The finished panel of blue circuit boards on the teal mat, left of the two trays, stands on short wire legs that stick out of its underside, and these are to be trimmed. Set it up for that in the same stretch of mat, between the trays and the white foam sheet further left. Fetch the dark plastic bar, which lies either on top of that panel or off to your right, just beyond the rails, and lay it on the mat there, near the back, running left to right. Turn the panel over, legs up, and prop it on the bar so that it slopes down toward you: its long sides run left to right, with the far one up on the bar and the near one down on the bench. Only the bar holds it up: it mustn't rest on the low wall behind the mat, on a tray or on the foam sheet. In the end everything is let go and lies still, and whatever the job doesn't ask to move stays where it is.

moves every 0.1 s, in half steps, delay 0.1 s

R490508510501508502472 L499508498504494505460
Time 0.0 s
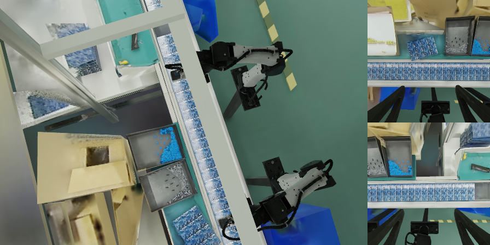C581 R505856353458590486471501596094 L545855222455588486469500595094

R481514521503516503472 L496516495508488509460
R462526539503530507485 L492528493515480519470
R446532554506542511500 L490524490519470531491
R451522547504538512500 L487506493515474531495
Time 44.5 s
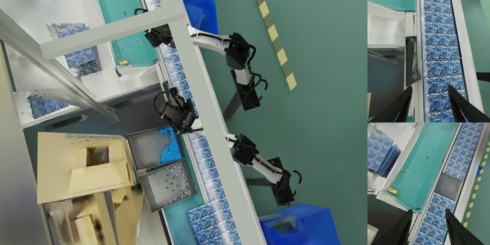C581 R469884416463582544575498566061 L497914345498579561595484525067

L460480514507492518500
L459480513507492518500
L457478514507492518500
L457478514507492518500
L457478514508492519500
L457476514508492519500
L457476514508492519500
L457476514508492519500
L457476514508492519500
L457476514508492519500
L457476514508492519500
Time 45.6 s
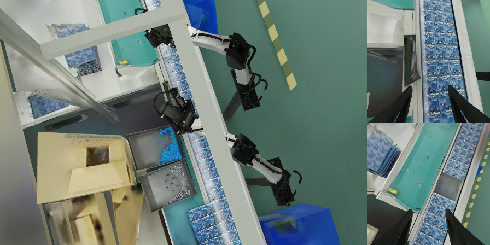C581 R469884416463582544575498566061 L497914345499580560595483525067

L460478514507494518500
L465480510505494516500
L471482508506496513500
L473482509504496512500
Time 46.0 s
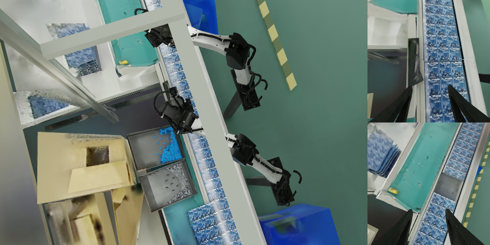C581 R469884416463582544575498566061 L495914345496579561596485526067

L475484510504496512500
L475484507504496512500
L476484509504496512500
L478484508504498512500
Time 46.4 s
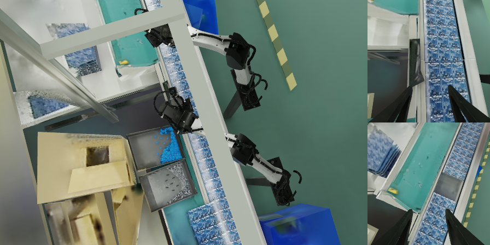C581 R469884416463582544575498566061 L495913345495579561596486526067

L478484508505498509500
L479484506505498509500
L479484506505498509500
L479484506505498509500
L479484506505498509500
L479484506505498509500
L471488515506496513505
L466492522507494515505
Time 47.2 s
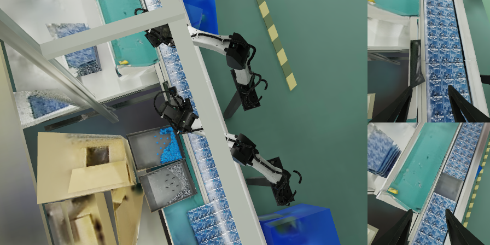C581 R469884416463582544575498566061 L494913346494578562596487526068

L463498527508492517500
L465504530508490517500
L469512532507492515500
L473522530504492512500
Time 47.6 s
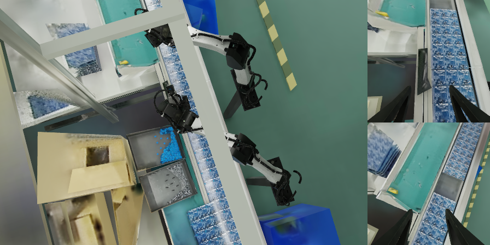C581 R469884416463582544575498566061 L489911349485575565595493529071

L479536522502492509500
L483546514499492506500
L488548507500494503500
L493546503
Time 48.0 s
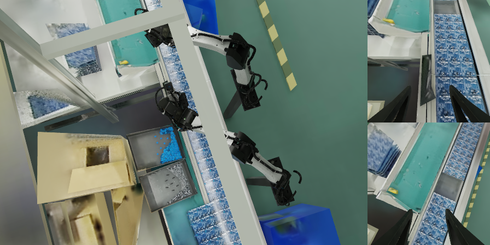C581 R469884416463582544575498566061 L486913352480572566595497532071

L497548503
L498548501
L498548501
L500546500
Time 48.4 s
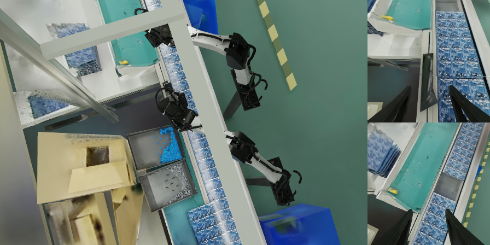C581 R469884416463582544575498566061 L486916353479572566595498532071

L500544500
L502542499
L502542499
L502542499
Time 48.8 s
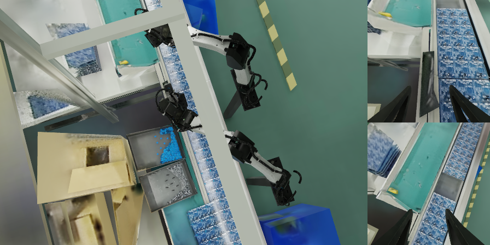C581 R469884416463582544575498566061 L485919353479572566595498532071

L502536499
L502532499
L504528499
L504526499
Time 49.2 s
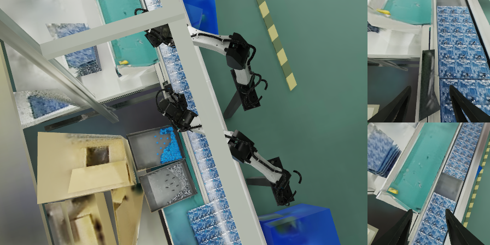C581 R469884416463582544575498566061 L485921353479572566595498532071

L504526499
L504526499
L504526499
L504526499
L504526499
L504526499
L503526497
L504526499
L504526499
L504526499
L504526499
L504526499
L504524499
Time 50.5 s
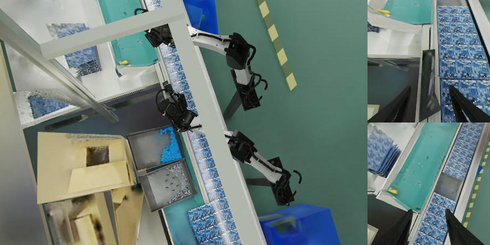C581 R469884416463582544575498566062 L485922353478572566595498533071

L504518499
L502508499
hold
L497494500
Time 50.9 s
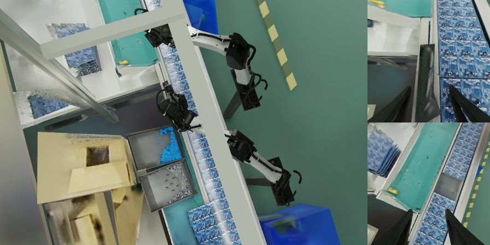C581 R469884416463582544575498566062 L486925353479573565594497533071

L497496500
L496486508507502505494
L494478518511504507494
L497484513508504504500
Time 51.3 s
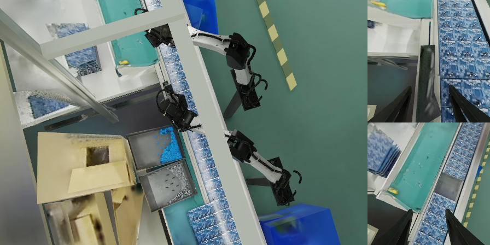C581 R469884416463582544575498566062 L486925353478572566594498533068

L501488507504502502500
L504492505
L504492505
L504492502
L503492503
L503492503
L503490503
L503490503
L503490503
L503490503
L503490503
L503490503
L503490503
L503490503
L503490503
L503490503
L503490503
L503492503
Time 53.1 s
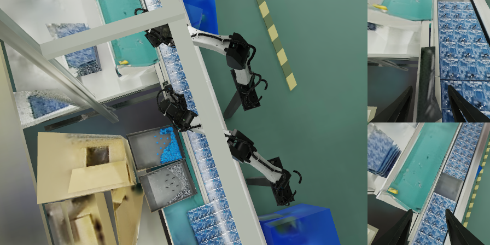C581 R469884416463582544575498566062 L485925354478571566594499533066

L501492502
L501492502
L500492500
L500492500
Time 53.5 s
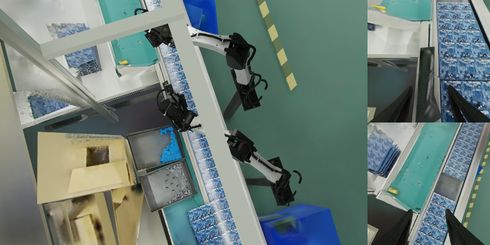C581 R469884416463582544575498566062 L486925354478571567595498532066

L498492501
L498492501
L498492501
L498492501
L498492501
L498492501
L498492501
L498492501
L498492501
L498492501
L498492501
L498492501
L498492501
L498492501
L498492501
L498492501
L498494501
L498494501
L498494501500500500494
L498494501500500500494
L498494501500500500488
L497494500500500500488
L500494500502500499488
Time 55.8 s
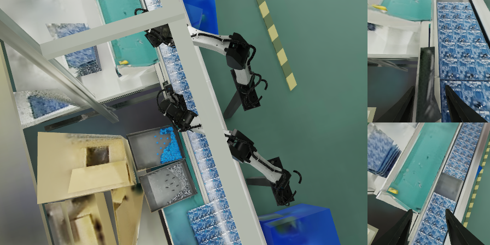C581 R469884416463582544575498566062 L485925354477571567594499533054

L505494503503502497488
L508496504502504496488
L511496504503504495488
L511496504503504495494
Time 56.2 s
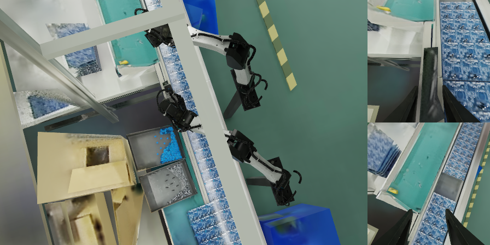C581 R469884416463582544575498566062 L484924353476571566594501534045

L511496504503504495494
L511496504503504495494
L511496504503504495504
L511496504502504496500
L511496504502504496500
L511480504502504496500
L511466501502504496500
L513448497
L516430495502502496500
L518408488502500496500
L523388481501498494500
L525376477499496496500
L530364473499494496500
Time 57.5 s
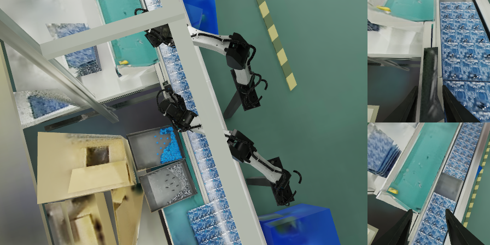C581 R469884416463582544575498566062 L484924353476572566594500534044

L527360473500494497504
L509398480500494503504
L505466481496494498500
L504510479492494493504
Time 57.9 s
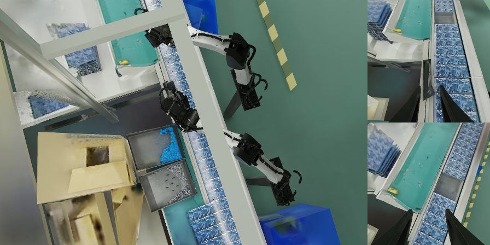C581 R469884416463582544575498566062 L488903352476569568594499534034

L502518480491494495504
L499514483492494496504
L499512483493494498504
L496512483493494498504
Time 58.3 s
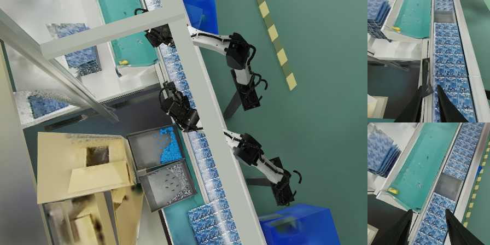C581 R469884416463582544575498566062 L489904351477570567594498535026

L495510484493494498504
L496510485493494498504
L496510485494494499504
L493508485494494499504
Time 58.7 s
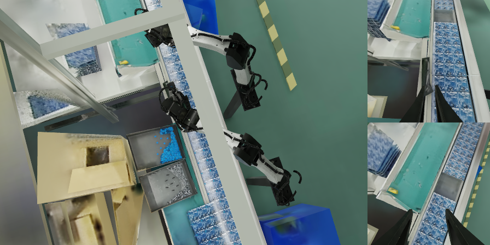C581 R469884416463582544575498566062 L489904351477571567594497535017

L493508485493494501504
L493508485493494501504
L493508485493494501504
L493508485493494501504
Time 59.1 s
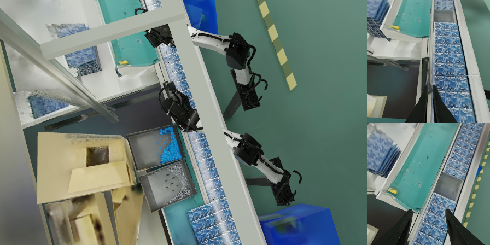C581 R469884416463582544575498566062 L489904351478571567594497535009

L493508485493494501504
L493508485494494502504
L493506488496496501504
L494506489496496501504
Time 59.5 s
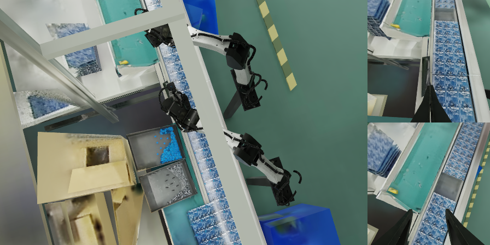C581 R469884416463582544575498566062 L489904351477572566593497536000

L495504491
L495504491
L495504491
L495504491
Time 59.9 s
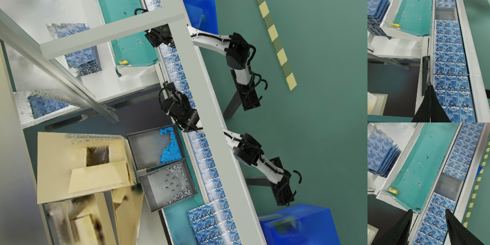C581 R469884416463582544575498566062 L489905350477572565593497536000

L495502491
L495502491
L495504491
L495502491
L495502491
L495504491
L493508495498496501540
L492512499498496501540
L489522506498494501540
L486530514498494501525
L484538521498492501517
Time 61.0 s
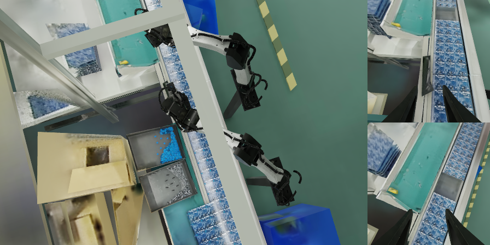C581 R469884416463582544575498566062 L489905350477572565593497537052

L483546529500492503505
L480556529498494504500
L479564525498494504500
L480566516498494504500
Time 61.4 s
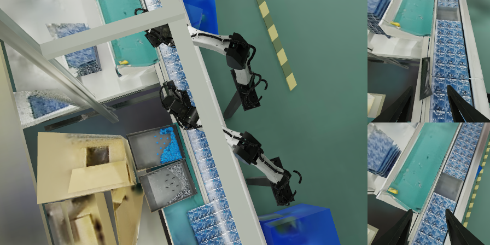C581 R469884416463582544575498566062 L489907353475573564592497539063

L480564511
L485568507
L491580505
L493578503
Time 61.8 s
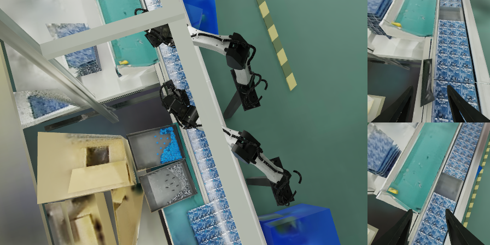C581 R469884416463582544575498566062 L487909354473571565591498540063

L493574503
L494572502
L497572503
L497574503
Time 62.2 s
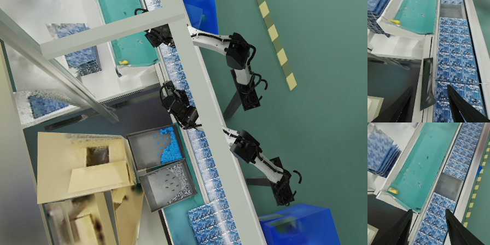C581 R469884416463582544575498566062 L487912354472571565591499541063

L496574501
L498574501
L498570501
L497564500
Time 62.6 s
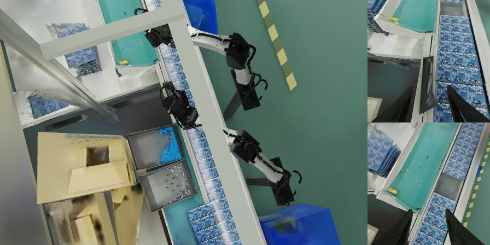C581 R469884416463582544575498566062 L487915354472571565591499541063

L498560501
L498556501
L498556501
L500558500495500497500
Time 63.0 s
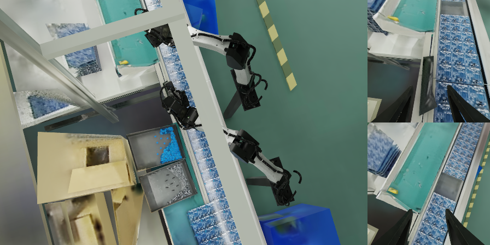C581 R469884416463582544575498566062 L486916354472571565591499541063

L500558500495500497500
L500558500495498497500
L500556500
L500556500
L500554500
L499556498
L500550500
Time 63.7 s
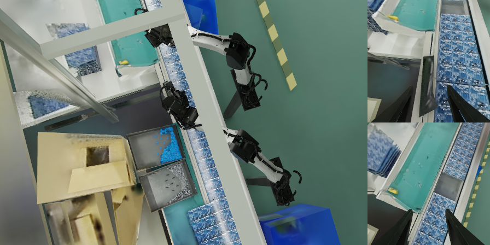C581 R469884416463582544575498566062 L486917354472571565591499541063

L500542500
L500536500
L500534500
L500534500
L500534500
L500534500
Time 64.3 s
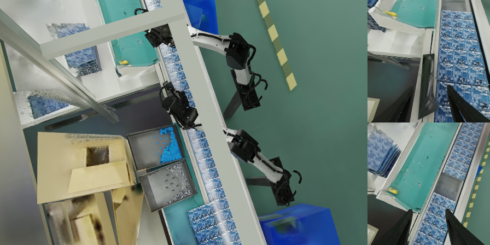C581 R469884416463582544575498566062 L486918354472572564591499541063

L501532502
L503524500
L500512500
L500508500
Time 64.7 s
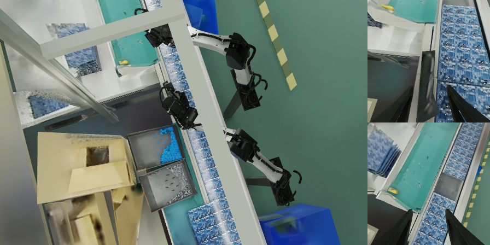C581 R469884416463582544575498566062 L487922354473573563591498541063

L498506501
L500506500
L500508500
L500508500
L500508500
L500508500
L500508500
L500508500
L500508500
L500508500500500500494
L500508500500500500494
L502508499500500500488
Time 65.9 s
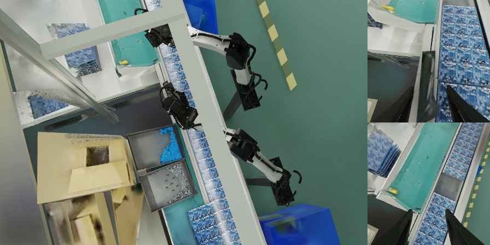C581 R469884416463582544575498566062 L486922354472572563591499541060

L500506500500500500492
hold
hold
hold
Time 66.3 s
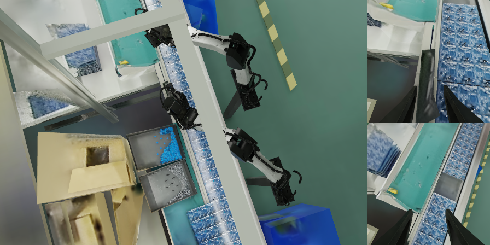C581 R469884416463582544575498566062 L487923354473572563591498541050

L500500500500500500494
L500500500500500500494
L500500500500500500488
L500500500500500500488
L500500500500500500488
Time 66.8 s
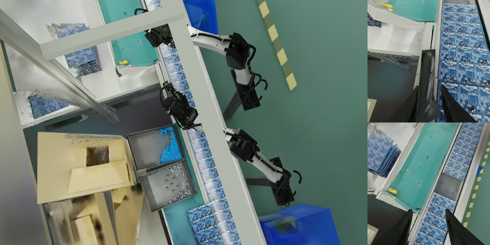C581 R469884416463582544575498566062 L486923354472572563591499541038

L500500500499502498488
L501500502499502498494
L500500500499502498494
L500500500499502498494
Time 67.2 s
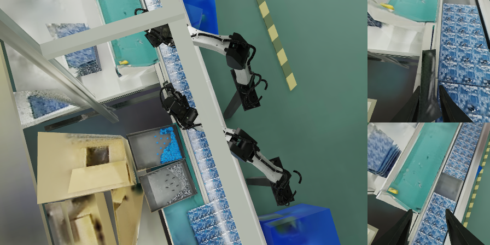C581 R469884416463582544575498566062 L486923354472572563591499541034

L501500502499502498504
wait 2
L502492499
L502484499
L502470499
L502456496
L502442496
L501432494
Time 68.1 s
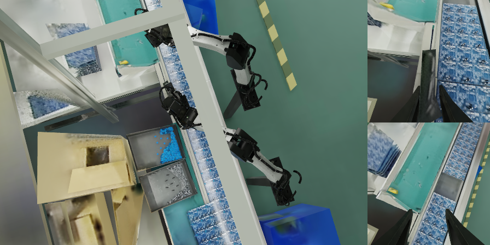C581 R469884416463582544575498566062 L487922354473573562591498541034

L501422494
L499412493
L499412493504500505500
L499410493505500506500
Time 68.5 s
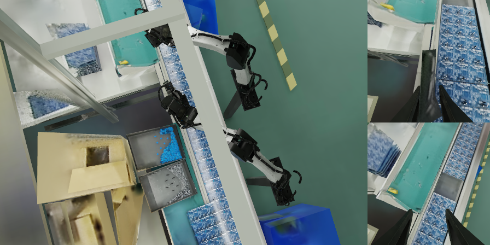C581 R469884416463582544575498566062 L487919354475575561591496541034

L498414494506500508500
L495414497508502509500
L493410498509502511500
L492410499509502511500
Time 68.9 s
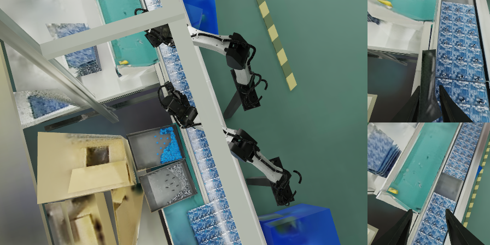C581 R469884416463582544575498566062 L488920353476576560591495542034

L492412499509502511500
L492412499509502511500
L493414498509502511500
L493416498509502511500
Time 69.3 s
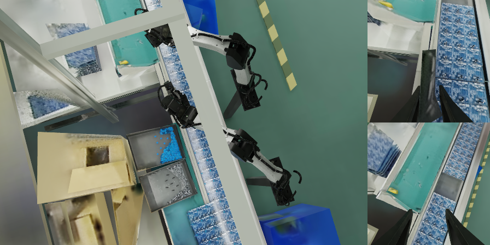C581 R469884416463582544575498566062 L488919353476576560591495542034

L493416498509502511500
L493416498509502511500
L493416498509502511500
L493416498509502511500
L494418499509502511500
L495426504509502511500
L495448504506502508500
L498478501
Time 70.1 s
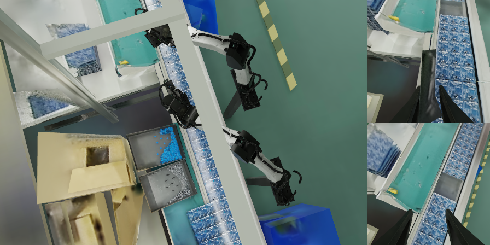C581 R469884416463582544575498566062 L487910354473573563591498541034

L502494499
hold
hold
hold
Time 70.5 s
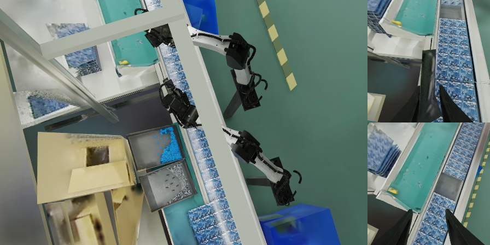C581 R469884416463582544575498566062 L487909354473573563591498541034

L506486488500494500500
L512472477500486500500
L522450457500470500500
L522432441500456503500
L518422429501444504500
L511424424502438506500
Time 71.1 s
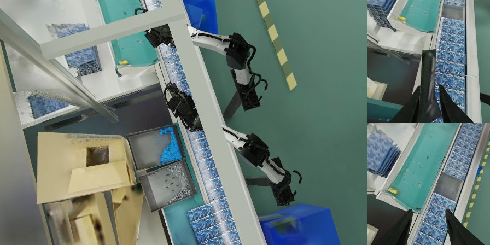C581 R469884416463582544575498566062 L493901347468574559586497551034

L509448418501436504500
L509474416500436503500
L500498436498450501500
L499506432498448501500
